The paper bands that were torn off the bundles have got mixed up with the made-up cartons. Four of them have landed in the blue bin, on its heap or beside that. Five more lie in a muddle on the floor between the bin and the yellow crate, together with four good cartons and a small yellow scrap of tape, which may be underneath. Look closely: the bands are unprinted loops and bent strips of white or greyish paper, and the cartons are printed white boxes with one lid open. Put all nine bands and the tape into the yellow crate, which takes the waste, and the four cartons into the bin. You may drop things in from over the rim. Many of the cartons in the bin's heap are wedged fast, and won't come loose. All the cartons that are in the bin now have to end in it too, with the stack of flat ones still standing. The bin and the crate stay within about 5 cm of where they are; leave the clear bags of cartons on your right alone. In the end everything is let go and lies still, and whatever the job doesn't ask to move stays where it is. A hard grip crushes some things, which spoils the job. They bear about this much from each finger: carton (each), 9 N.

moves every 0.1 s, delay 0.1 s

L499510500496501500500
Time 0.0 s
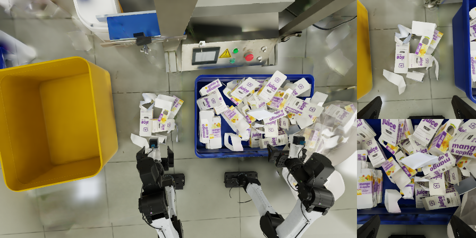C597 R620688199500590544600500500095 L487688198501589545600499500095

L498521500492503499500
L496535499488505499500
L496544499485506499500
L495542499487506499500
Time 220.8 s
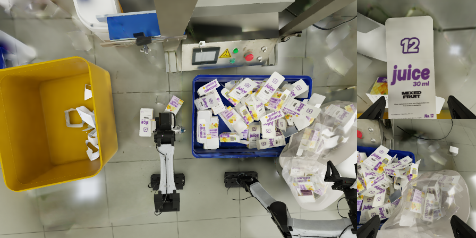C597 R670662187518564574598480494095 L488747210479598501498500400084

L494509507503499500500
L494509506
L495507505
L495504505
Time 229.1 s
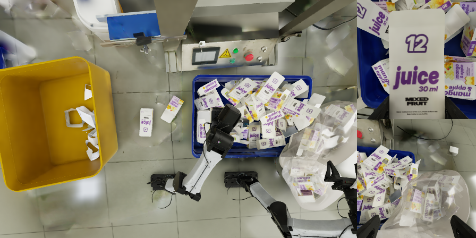C597 R670662187518564574598480494095 L563706230533592520503520402067

L538513510500507491500
L532520507498508492500
L524523506497507493500
L522527506496508494500
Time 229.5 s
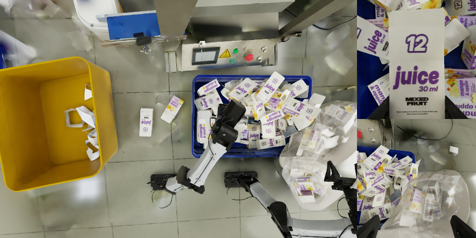C597 R670662187518564574598480494095 L571712232540590515499517401067

L520531504495508496500
L516527502496507497500
L512522501497506497500
L510516500498506497500
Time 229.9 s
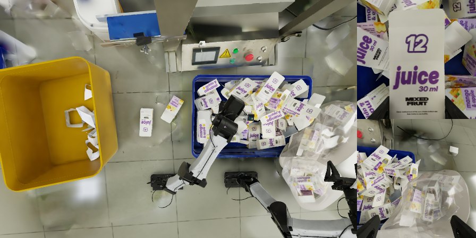C597 R670662187518564574598480494095 L574719233542590509496512401067

L508517500498506497500
L508519499497505498500
L507520499497505499500
L506520499497505499500
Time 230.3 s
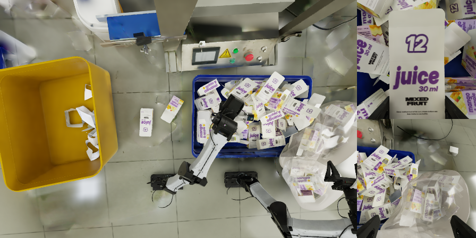C597 R670662187518564574598480494095 L575721233544590506493510401067

L505520499497505499500
L505518499497504499500
L505515500498503499518
L504513500498503499518
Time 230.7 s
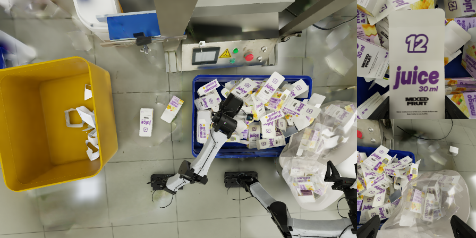C597 R670662187518564574598480494095 L576724233544590504491509401074

L503511500498503499510
L503511500498503499500
L503511500
L502508500
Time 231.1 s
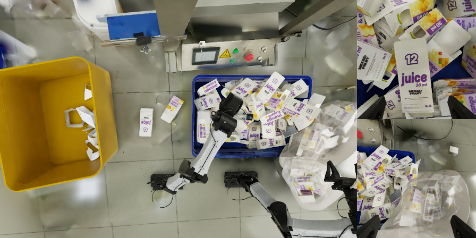C597 R670662187518564574598480494095 L577726233544590502490508401084

L501504500
hold
hold
hold
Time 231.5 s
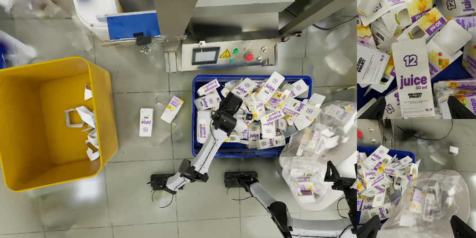C597 R670662187518564574598480494095 L577727233545589501488507401084

hold
L500487500501495499500
L499473500502491499500
L492455499503484498500
L485437499504478497500
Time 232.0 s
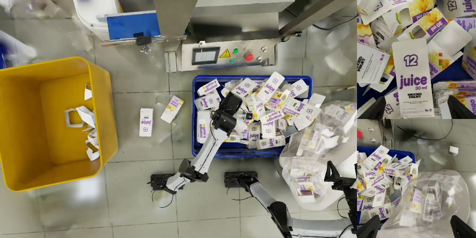C597 R670662187518564574598480494095 L577726233545589502493506400084

L471434497504476499500
L459438495504475500500
L456452494502478502500
L452471492499480503500
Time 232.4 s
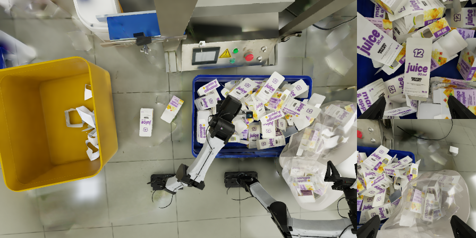C597 R670662187518564574598480494095 L568712233545588513514507401084

L453485491497481504500
L450493489496482505500
L463488493499486504500
L463483494501487504500
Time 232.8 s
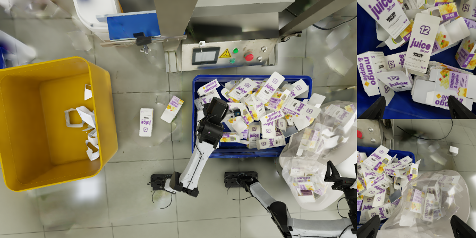C597 R670662187518564574598480494095 L554713231539591513530500405084

L461483492501486504500
L453485489500485504500
L461485491501487504500
L462484491501487504500
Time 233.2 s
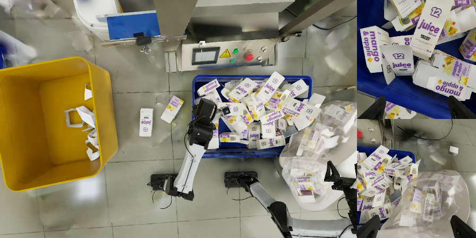C597 R670662187518564574598480494095 L542712231536592515541499409084

L461486490500487504500
L455489488498485505500
L462488490499487505500
L461487489499487505500
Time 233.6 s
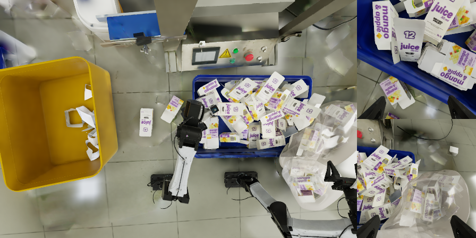C597 R670662187518564574598480494095 L530712230532594516552497415084

L461488487499487505500
L455489485498486505500
L462488487499488505500
L462488487499488505500
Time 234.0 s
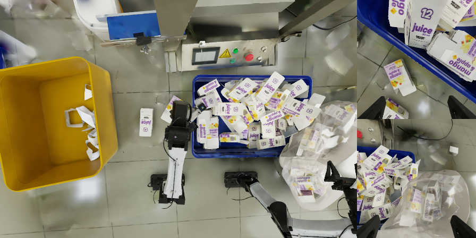C597 R670662187518564574598480494095 L518713229528595517562495422084

L462489486499487505500
L457489484498486505500
L463488486499488505500
L463488486498488506500
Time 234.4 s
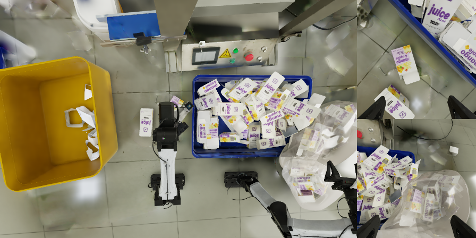C597 R670662187518564574598480494095 L506713228524596517571494430084

L463489485498488506500
L457489484497486506500
L464488487498488505500
L464490487498487506500
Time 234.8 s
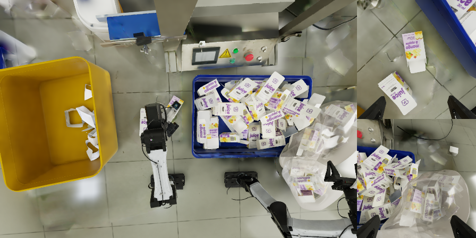C597 R670662187518564574598480494095 L494714226520597516579493439084

L463491488497487506500
L457493489497485506500
L465493491497487506500
L467504492496486506500
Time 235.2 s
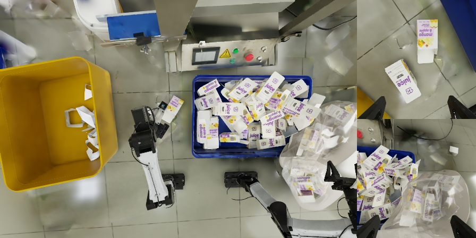C597 R670662187518564574598480494095 L483713224515597516587495450084

L469513492494485505500
L470516492494484505500
L471526494494482505500
L477529496494483506500
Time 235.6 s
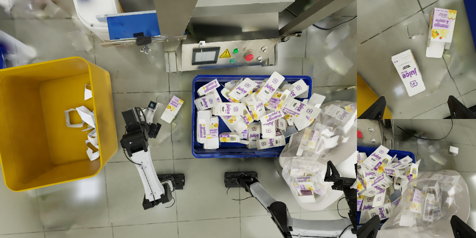C597 R670662187518564574598480494095 L475718222512598513592494462084

L482528499495485506500
L484522501497486506500
L486513502499489506500
L489510501499491506500
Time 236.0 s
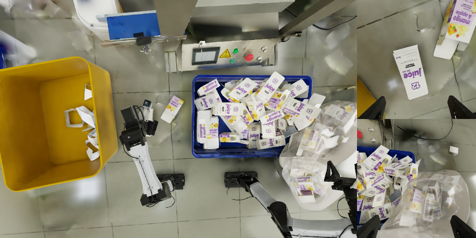C597 R670662187518564574598480494095 L472727221509599509596494473084

L491509501499492505500
L492510500498493505500
L493510499498493505500
L494509499498494505500
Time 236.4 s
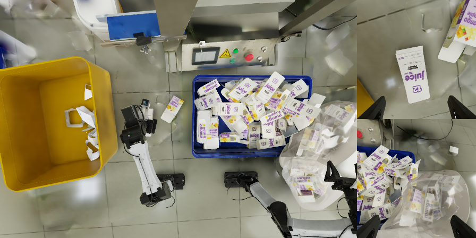C597 R670662187518564574598480494095 L471730222507599509598495478084

L495508499498494504500
L495507500498495504500
L495507500498495504500
L496505499498496504500
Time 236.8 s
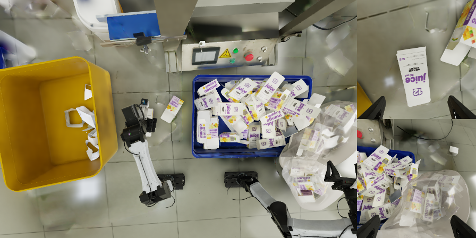C597 R670662187518564574598480494095 L471733222506599509598495482084

L497502498498497504500
L497500498499498504500
L497499497499498504500
L496499497499498504500
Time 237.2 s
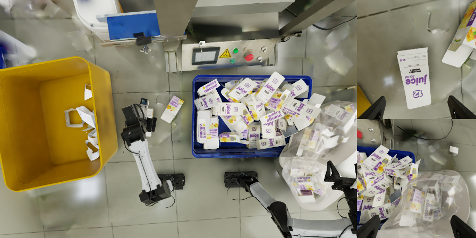C597 R670662187518564574598480494095 L470735222506599509598496483084

L497497498499498504500
L497496498499498503500
L498496499
L500496499
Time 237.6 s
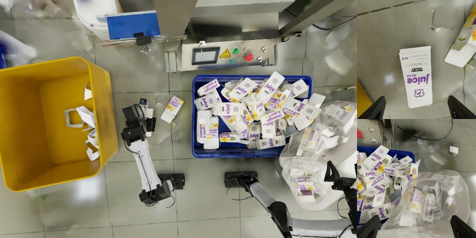C597 R670662187518564574598480494095 L469735222503600507599498485084

L501496500
L501496500
L501496500
L500496500
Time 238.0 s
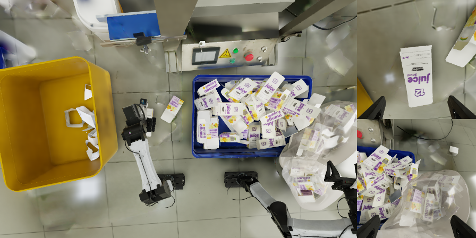C597 R670662187518564574598480494095 L469735221503600507599498485084

L500496501
L500496502
L500497501
hold
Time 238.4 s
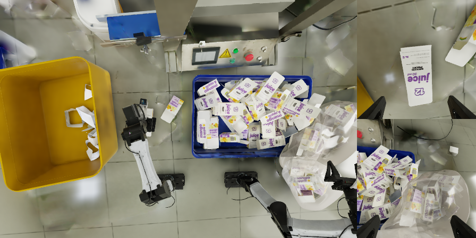C597 R670662187518564574598480494095 L469734222502600507599499485084

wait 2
L502510502501498500500
L502520503501495500500
L503532504501493500500
L503537506501492500500
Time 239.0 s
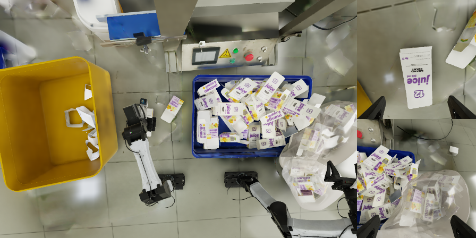C597 R670662187518564574598480494095 L470738221503600507599498488084

L500529507502494501500
L498527508502496501500
L498529507
L498531505
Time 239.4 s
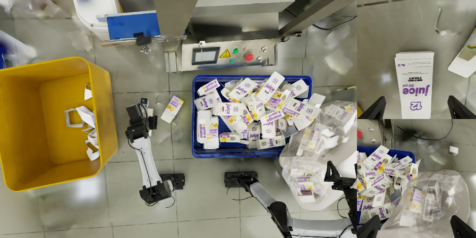C597 R670662187518564574598480494095 L470744223502600510600499492084

L499530503
L499529502
L500527501
L500526500
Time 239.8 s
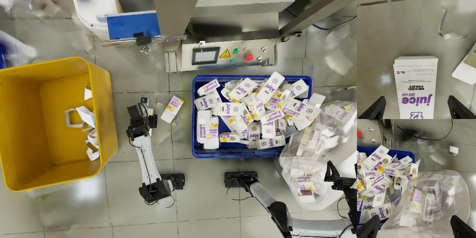C597 R670662187518564574598480494095 L470748224502599510600499493084

L501526499497499500500
L500527499497499500500
L500527499497499500500
L500525498497499500500
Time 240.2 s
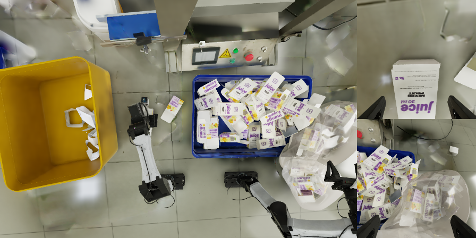C597 R670662187518564574598480494095 L470750224501599511600499493084

L500522497497500500500
L501519497497500499500
L501518497496500499500
L501517496496500499500
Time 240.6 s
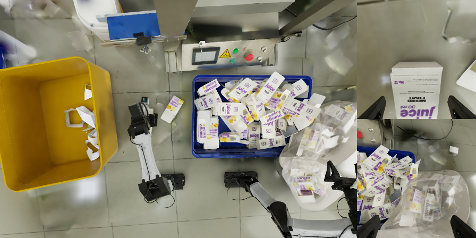C597 R670662187518564574598480494095 L470752225501599511600500493084

L501517496496500499500
L501513497
L500508498
L500504499
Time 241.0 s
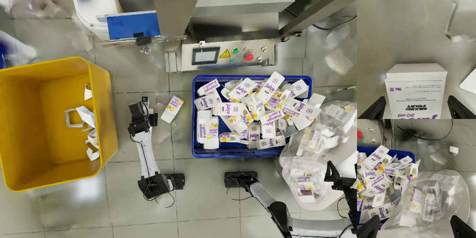C597 R670662187518564574598480494095 L470755224502600508600499493084

hold
hold
hold
hold
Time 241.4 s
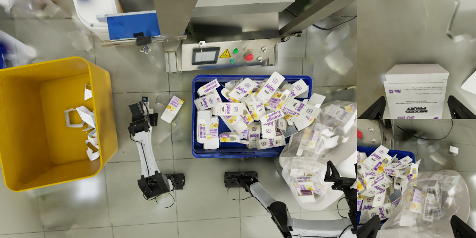C597 R670662187518564574598480494095 L470756224502600508600499493084

L500500499500500500480
L500500499500500500480
L500500500500500500490
hold
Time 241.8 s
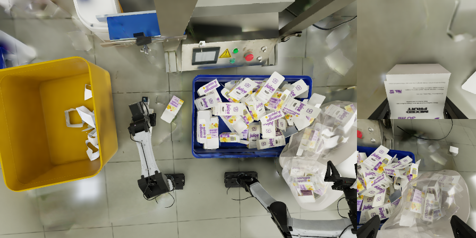C597 R670662187518564574598480494095 L470756224502600508600499493067

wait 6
L500488500
L500476500
L500461500
L500447501
L500438500503498501500
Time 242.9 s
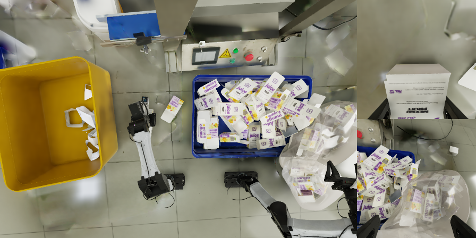C597 R670662187518564574598480494095 L470751225502600507600498493067

L501433497504496501500
L502426495507493502500
L502421495510490502500
L502418494511488502500
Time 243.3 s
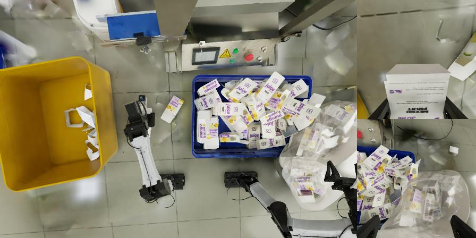C597 R670662187518564574598480494095 L470733226500599512600500498067

L502418494512487502500
L502420493512487501500
L503423492511487501500
L503433491509488501500
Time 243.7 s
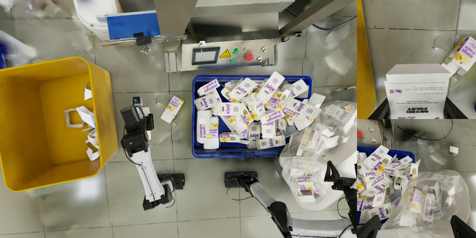C597 R670662187518564574598480494095 L469711227497597524599501510067

L504442490508490501500
L504464489504493500500
L503481490501496500500
L502491492
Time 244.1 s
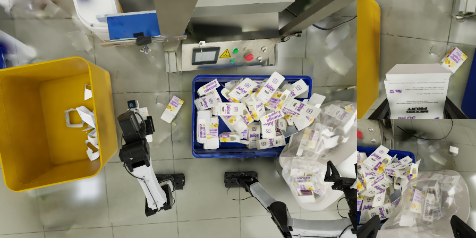C597 R670662187518564574598480494095 L470698226495595530598500518067

L501492495
L500491497
L500491498
L499491499
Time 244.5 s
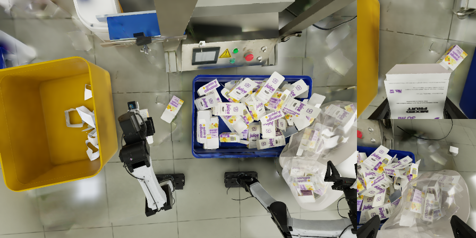C597 R670662187518564574598480494095 L470698225495596528598500518067

L500491500
L500493499
L500495499
L500497499
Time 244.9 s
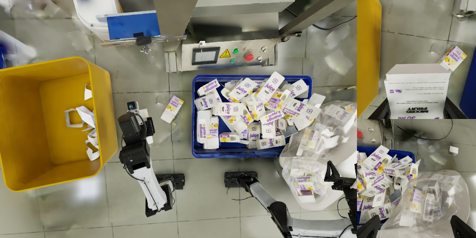C597 R670662187518564574598480494095 L470697225494595529598500519067

L500497499
L500497499
L500498499
hold
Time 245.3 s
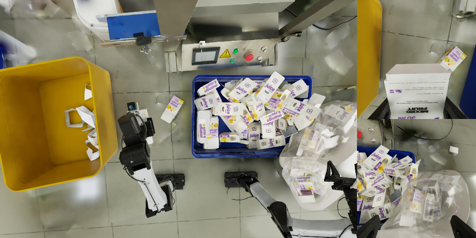C597 R670662187518564574598480494095 L470696225494595530598501519067

hold
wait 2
L513503499
L526504498499501499500
L539505497
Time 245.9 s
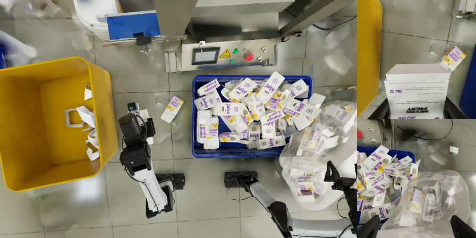C597 R670662187518564574598480494095 L473697224494595529598501518067

L543504498500502499500
L541505498
L539506499500499499500
L539507499500499499500
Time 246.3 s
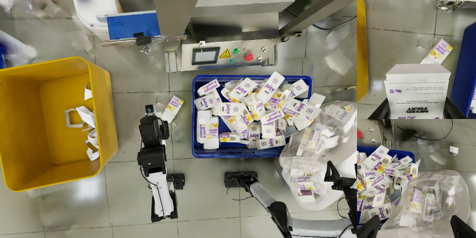C597 R670662187518564574598480494095 L489697222496596529599500513066

L540507499
L526506500
L526505500500498499500
L529506500
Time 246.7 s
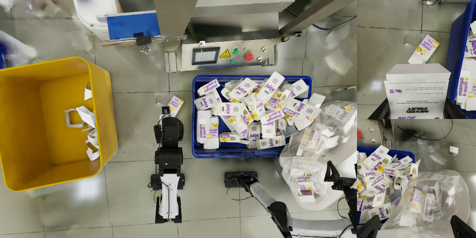C597 R670662187518564574598480494095 L501698220498596529599499511066

L536508498499499499500
L529507499
L527506499
L529506499499498499500
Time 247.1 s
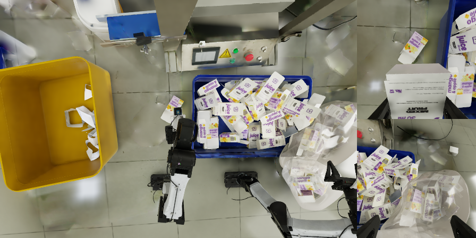C597 R670662187518564574598480494095 L512699219500596528600498509066

L538508498
L530508499499500499500
L528509500498499499500
L529511501498498499500
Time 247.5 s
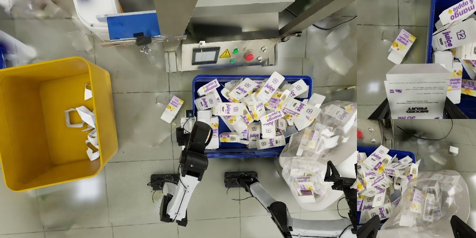C597 R670662187518564574598480494095 L523699217502596528600496506066

L538512501497499499500
L531512503
L530513504497499499500
L531512503497498499500
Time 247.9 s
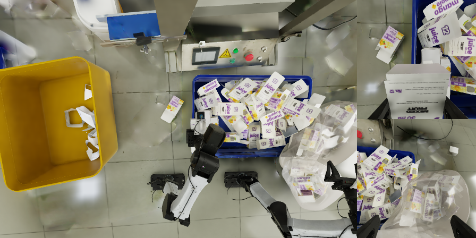C597 R670662187518564574598480494095 L534700215504596527600494504066

L539511502497499498500
L533511503
L531513502497499499500
L533513501496499499500
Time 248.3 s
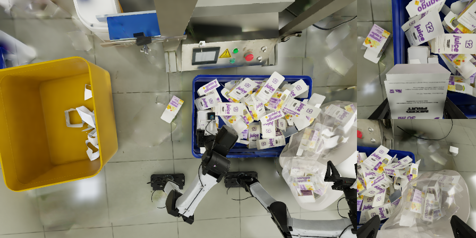C597 R670662187518564574598480494095 L545701214507596527600492503066

L541513501496500499500
L533512500496500500500
L531515499495500500500
L532515498495500499500
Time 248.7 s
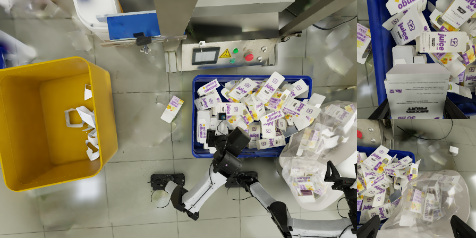C597 R670662187518564574598480494095 L557702213510596526599489500066

L540515498495500499500
L533516497495501499500
L531523496493501500500
L530530496491501501500
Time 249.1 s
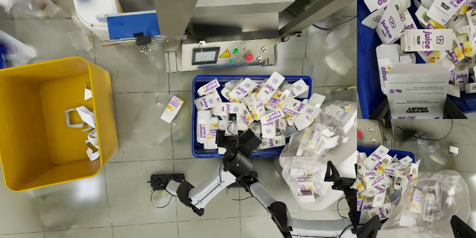C597 R670662187518564574598480494095 L568703212513596525599487498066

L535534498491501501500
L531544497489502503500
L521547495487502505500
L512544498488501505500
